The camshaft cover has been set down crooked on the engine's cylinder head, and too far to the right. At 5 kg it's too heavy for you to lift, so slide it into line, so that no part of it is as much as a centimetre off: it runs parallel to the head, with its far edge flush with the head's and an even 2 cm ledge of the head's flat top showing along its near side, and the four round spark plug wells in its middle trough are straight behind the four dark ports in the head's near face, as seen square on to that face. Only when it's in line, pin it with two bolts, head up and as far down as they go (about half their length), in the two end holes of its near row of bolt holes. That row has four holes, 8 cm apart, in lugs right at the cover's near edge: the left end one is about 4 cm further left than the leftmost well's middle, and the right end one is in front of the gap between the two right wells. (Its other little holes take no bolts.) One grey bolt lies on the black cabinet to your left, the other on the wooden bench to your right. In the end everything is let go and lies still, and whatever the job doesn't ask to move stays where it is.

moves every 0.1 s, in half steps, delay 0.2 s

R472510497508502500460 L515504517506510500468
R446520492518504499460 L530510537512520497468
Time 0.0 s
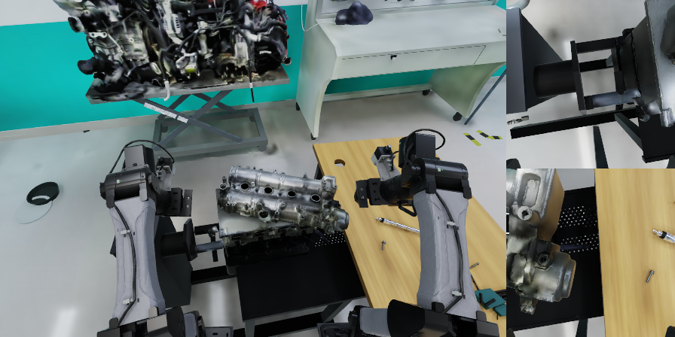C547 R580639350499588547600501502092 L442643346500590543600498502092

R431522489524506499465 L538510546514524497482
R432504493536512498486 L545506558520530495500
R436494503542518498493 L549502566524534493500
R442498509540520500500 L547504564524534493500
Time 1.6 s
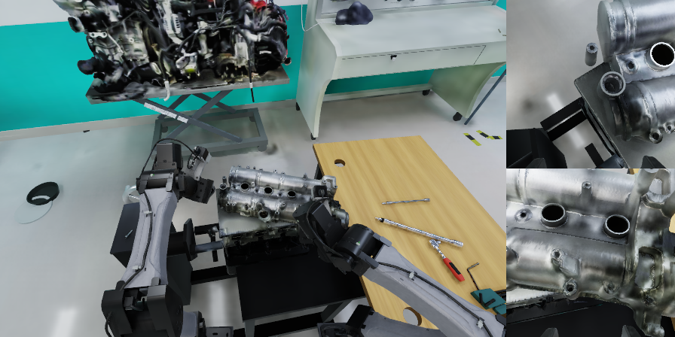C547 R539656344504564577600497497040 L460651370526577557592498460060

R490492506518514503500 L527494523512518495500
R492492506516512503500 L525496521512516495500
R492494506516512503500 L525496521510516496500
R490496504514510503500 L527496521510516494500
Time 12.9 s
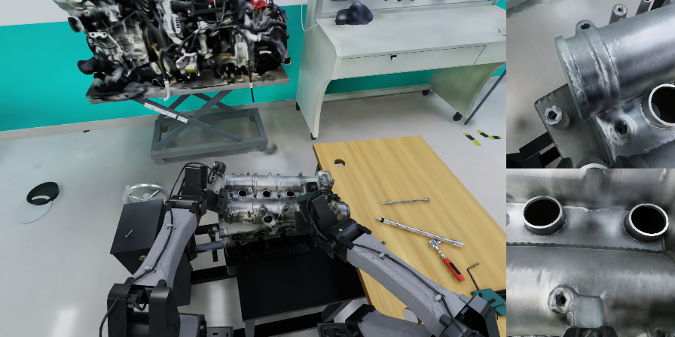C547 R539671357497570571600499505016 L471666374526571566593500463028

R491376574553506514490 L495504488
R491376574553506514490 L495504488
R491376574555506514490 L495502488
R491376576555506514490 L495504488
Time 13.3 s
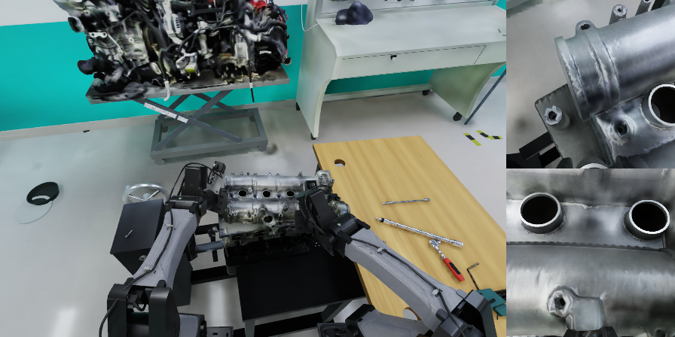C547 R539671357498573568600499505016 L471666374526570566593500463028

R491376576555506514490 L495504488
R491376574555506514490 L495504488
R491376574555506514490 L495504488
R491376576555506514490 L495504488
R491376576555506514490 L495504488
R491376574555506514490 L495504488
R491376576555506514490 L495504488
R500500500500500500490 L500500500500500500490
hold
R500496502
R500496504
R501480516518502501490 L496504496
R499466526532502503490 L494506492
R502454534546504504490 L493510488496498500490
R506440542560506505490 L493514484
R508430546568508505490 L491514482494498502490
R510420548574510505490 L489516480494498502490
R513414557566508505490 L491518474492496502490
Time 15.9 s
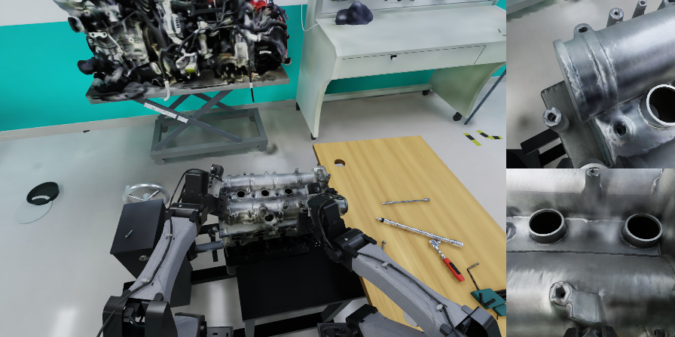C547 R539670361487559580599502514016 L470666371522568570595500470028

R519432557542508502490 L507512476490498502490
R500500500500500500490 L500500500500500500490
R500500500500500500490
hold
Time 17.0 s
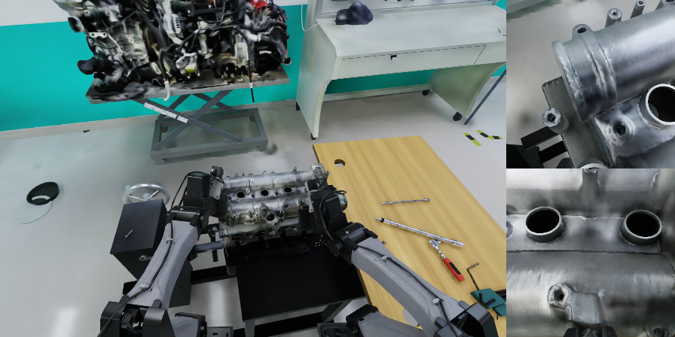C547 R540670362486562577599502516016 L470666370520568571596500473028

R424382553539486522490 L425520485493484514490
R430382551541486524490 L433520487493484514490
R428378553545486526490 L431522485493482514490
R434378551545488526490 L439522485493482516490
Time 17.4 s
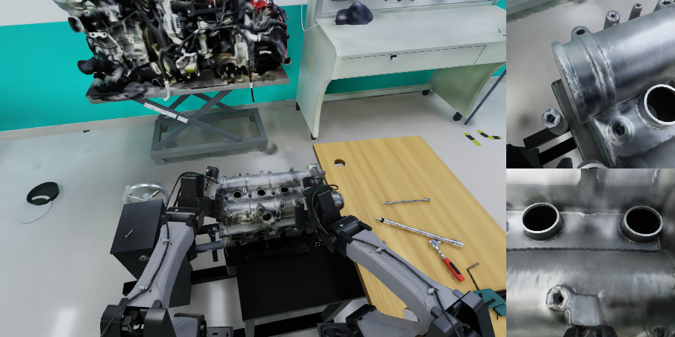C547 R536670363487566574599501516016 L467666370521567571596499473028

R438378551547488526490 L443522487493482516490
R434378551547488526490 L439522485491482516490
R436378551547488526490 L441522485491482516490
R438378551547488526490 L441522485491482516490
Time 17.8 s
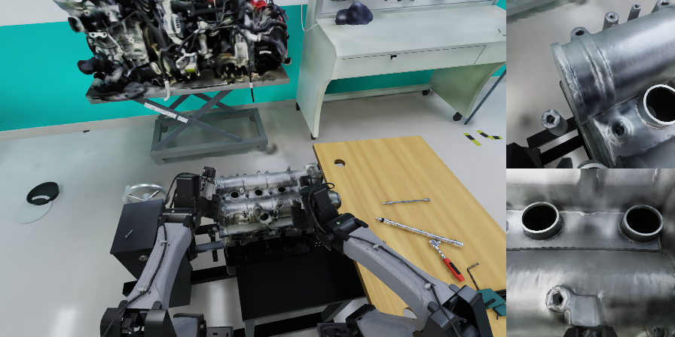C547 R535670363487567573599501517016 L465666370521567571596499473028

R440378551547488526490 L445522484491482516490
R434378551547488526490 L439522483491482516490
R434378551547488526490 L439522483491482516490
R436378551547488526490 L441522483491482516490
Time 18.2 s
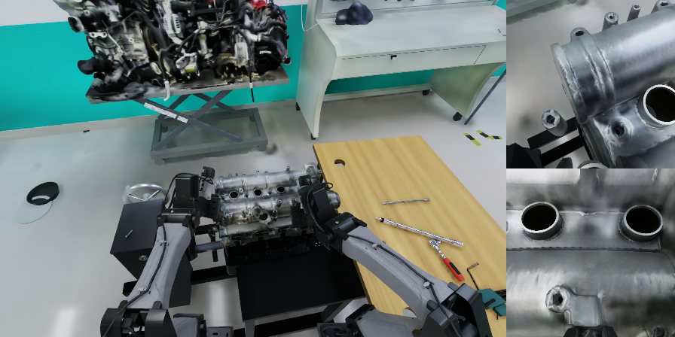C547 R534670363487567573599501517016 L465666370521566572596499473028

R440378549547488526490 L445522484491482516490
R436378551547488528490 L441522483491482516490
R436378551547488528490 L441522483491482516490
R436378551547488528490 L443522483491482516490
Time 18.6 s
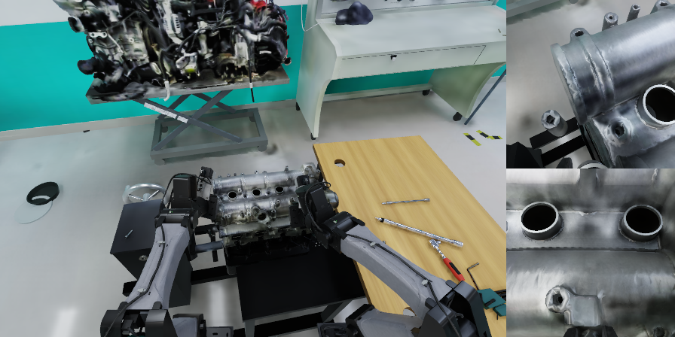C547 R533670363487567573599501517016 L463666370521566572596499473028

R440378549547488528490 L445522484491482516490
R434378551547488528490 L441522483491482516490
R436378551547488528490 L441522483489482517490
R436378551549488528490 L441522483491482516490
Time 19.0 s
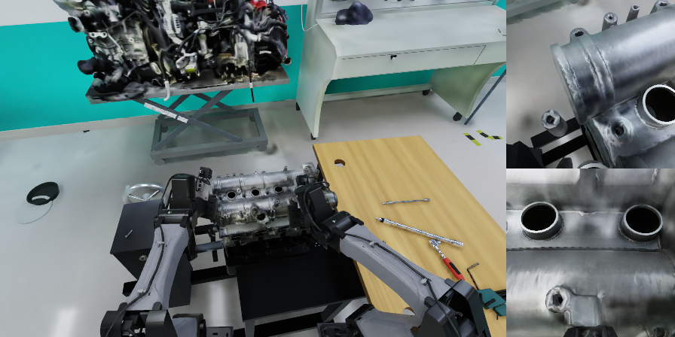C547 R532670363486568572598501517016 L463666370521566572596499473028

R436378551549488528490 L441522483491482516490
R436378551549488528490 L441522483489480517490
R436378551549488528490 L441522483489480517490
R436378551549488528490 L441522483489480517490
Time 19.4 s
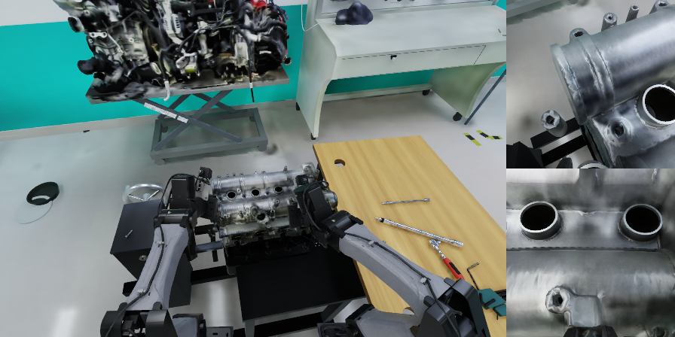C547 R532670363487568572599501517016 L463666370521566572596499473028

R436378551549488528490 L441522483489480517490
R436378551549488528490 L441522483489480517490
R436378551549488528490 L441522483489480517490
R436378551549488528490 L441522483489480517490
R436378551549488530490 L441522483489480517490
R436378551549488530490 L441522483489480517490
R436378551549486530490 L441522483489480517490
R500500500500500500490 L500500500500500500490
hold
R496496502 L496500500
R496496502 L494502500
R484482507510498506490 L484506495498496502490
R471468513518496509490 L474512491496494504490
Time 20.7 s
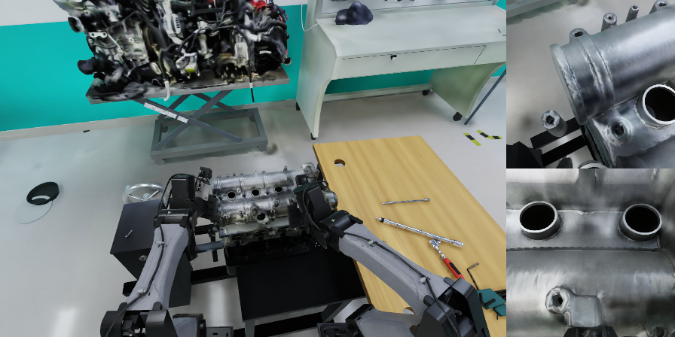C547 R532670363488568572599500516016 L463666370521566572596499473028

R459456518525494513490 L465516490496492506490
R447442522533492517490 L455520486494490506490
R437428525539490520490 L445524482492486508490
R425414529545488524490 L437528479490484510490
R421412530545486526490 L433530475489480513490
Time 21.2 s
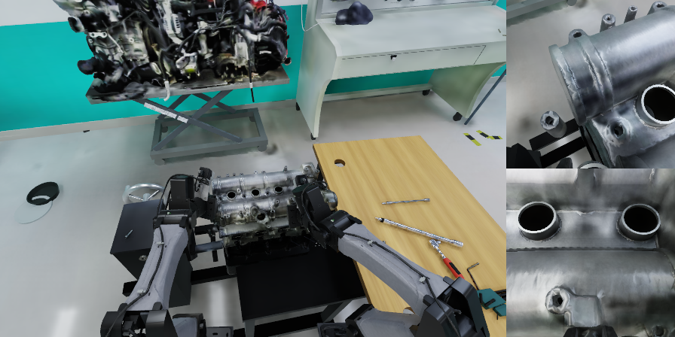C547 R532670363489568573599499515016 L463666370523565572596498471028

R415408532545482528490 L429532471489478513490
R413408532543480530490 L429532469487476515490
R413408532543478530490 L426532467485474517490
R427422527541480528490 L437528473485476515490
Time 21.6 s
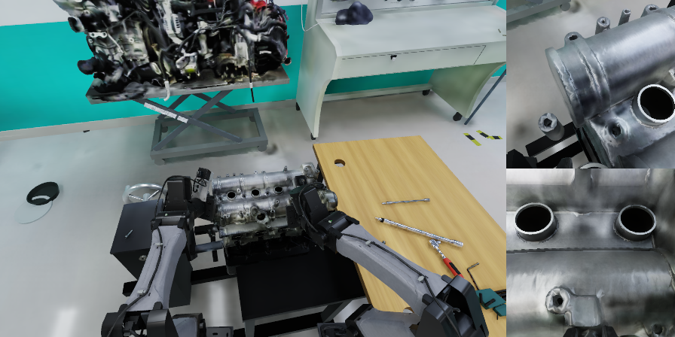C547 R532670363492567574599497513016 L463665370527563573595496468028

R441438523537482524490 L449522476487476515490
R451450518535484522490 L457518480487478513490
R459458516533484521490 L463514482489480513490
R465466514531486519490 L467512483489480513490
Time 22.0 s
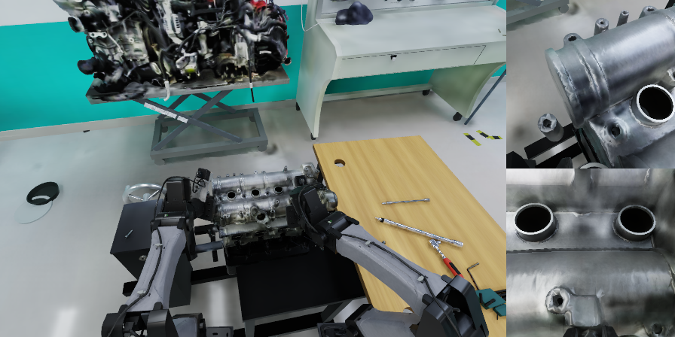C547 R532670363492566574599497513016 L463665370527563573595496468028

R465466514527486517490 L467512483489480513490
R468472511525486515490 L471510485488482511490
R472476509523488513490 L473508487490482510490
R476482509521488513490 L475508489490482510490
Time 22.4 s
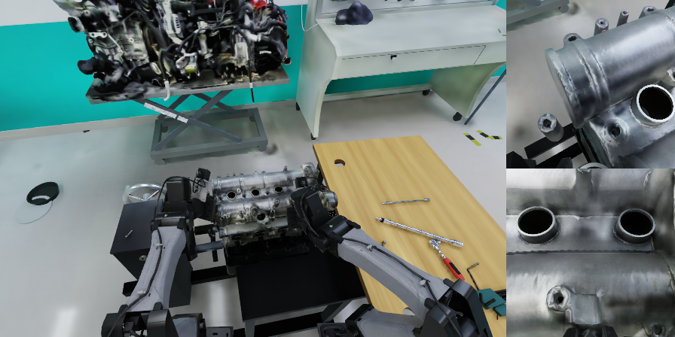C547 R532670363491564577599498513016 L463665370527563573595496468028

R480486507519490511490 L477506489490482510490
R484490507516490509490 L482504491490484508490
R488494505514490509490 L484502493492484508490
R488496505514490507490 L486502493492484508490
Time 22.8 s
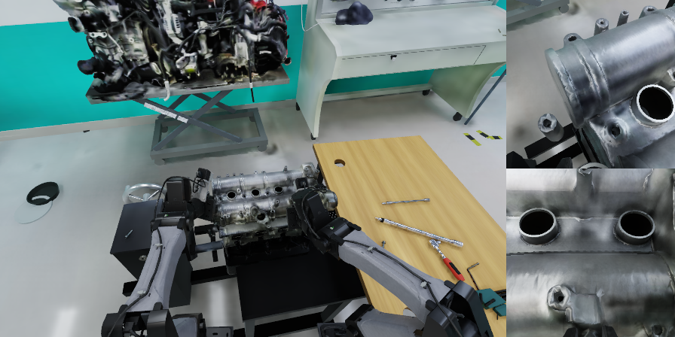C547 R532670363490562578599498514016 L463665370527563573595496468028

R488496505512492507490 L486502493492484508490
R488496505512492507490 L484502493492484506490
R488496505512492507490 L484502493492486506490
R488496505510492508490 L486502493492486506490
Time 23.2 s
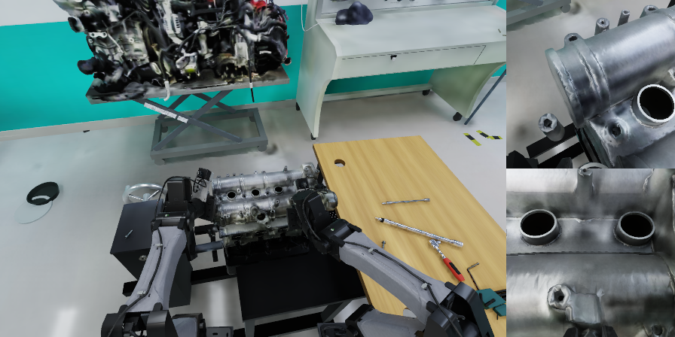C547 R532670363490561579599498514016 L463665370526563573595497468028

R488496505510492508490 L486502493492486506490
R488496505510492508490 L486502493492486504490
R488496505508492506490 L486502493492486504490
R488496505504494506490 L486502493492486504490
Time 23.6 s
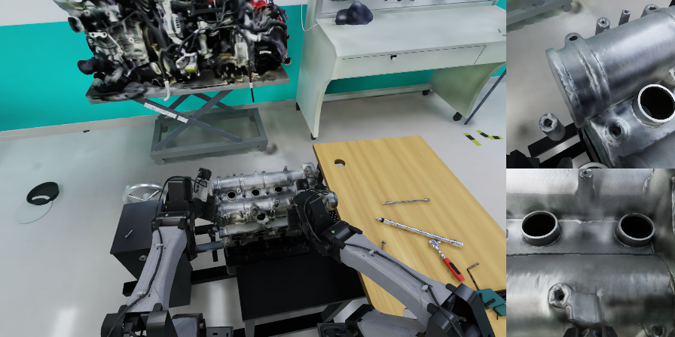C547 R532670363489559580599499515016 L463665370525563573595498469028

R488496505502496504490 L486502493492486502490
R490496504 L486502493492486502490
R490496504 L486502493492486502490
R490496504 L486502493492486502490
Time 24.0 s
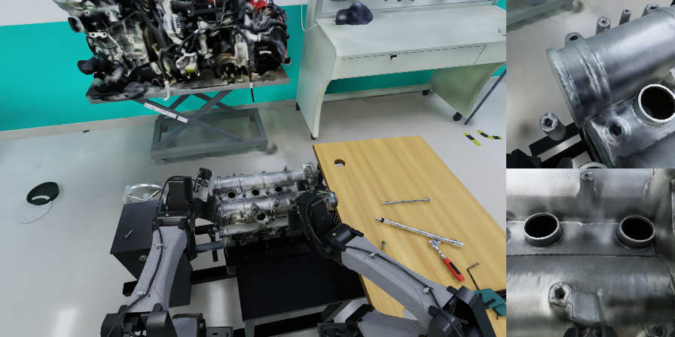C547 R532669363487557581599499516016 L463665370525564573595499469028

R490496504 L486502493492488502490
R492496502502498502524 L490502496496492502524
R496496502502498502524 L496502500500498502524
R498496502502500500520 L496502500498498502521
R516512495496506490500 L498502502
R522516493493508488500 L498500504500494496500
R522518493493508488500 L498502504500494496500
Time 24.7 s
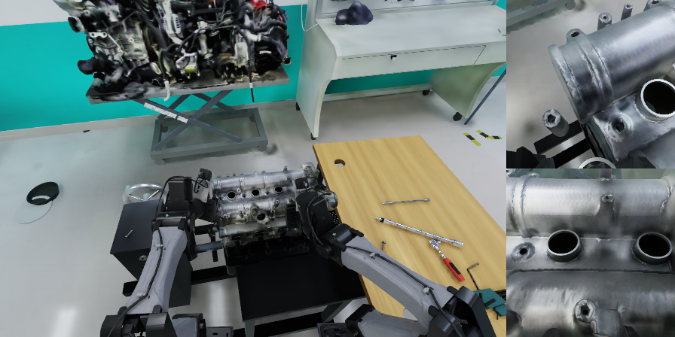C547 R529667364481553582598504520038 L462666369523564573595502468050

R522518493493508488500 L498502504500494496500
R522518493493508488500 L498502504498494496500
R522516493493508488500 L498502504498494496500
R520516493493506488500 L498502504498494496500
R520516493494506490500 L498502504500494496500
R518516493494506490500 L498502504
R516512495496504492500
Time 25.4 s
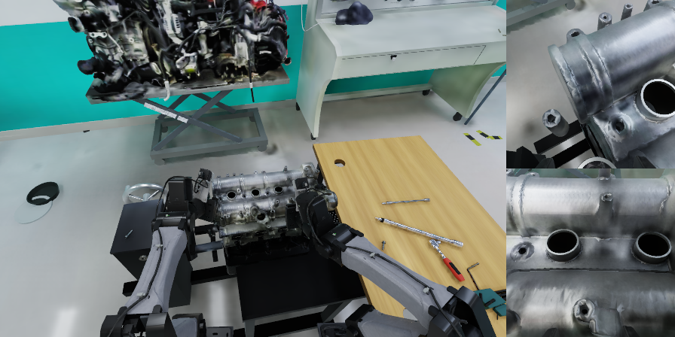C547 R529667364481554582598504520038 L462666369523564573595501469050

R510508496498504494500
R506504498
hold
hold
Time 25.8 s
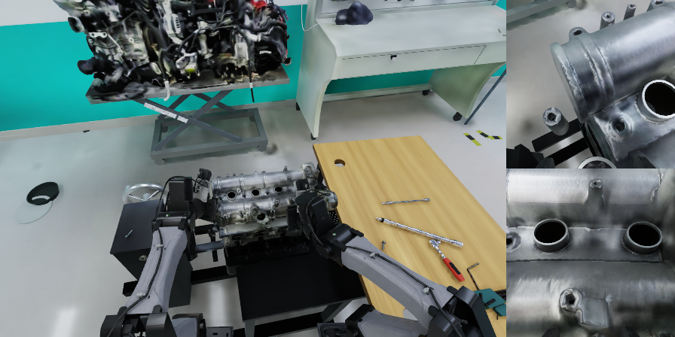C547 R531669364485556581598501517038 L462666369523565573596500471050

hold
R498488496 L498472496500500500489
R498474494 L496442490500500500489
R500466494 L493424488500500502493
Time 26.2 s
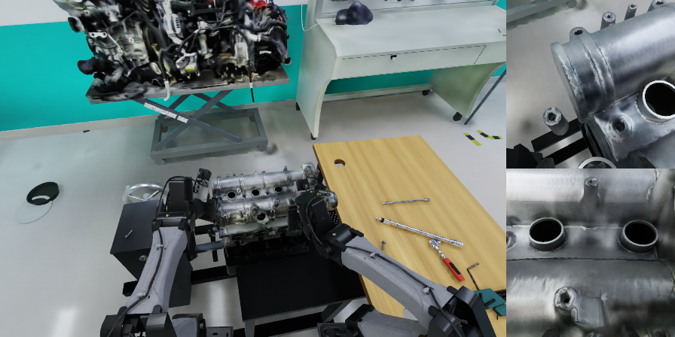C547 R531669364486556581599500517038 L462666369523565573596499471048

R500444494 L477410489502486496500
R500430496504500504500 L464402494506474490500
R504424494 L452420496505460482500
R510428492500502504500 L446432498505452478500
